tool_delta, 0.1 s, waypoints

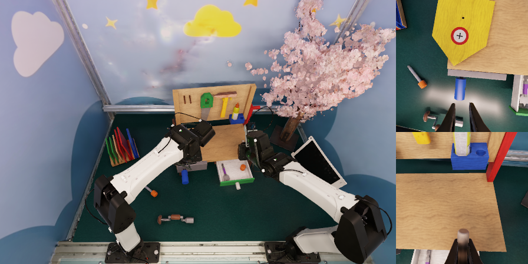R 205 689 494, -13 60 79, 99 4 14, 12. L -43 669 413, -11 92 38, 98 3 21, 18. Camera 897, 1 77 63, 100 -1 0

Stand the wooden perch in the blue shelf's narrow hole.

R553507487505535498488 L500500500500499499501
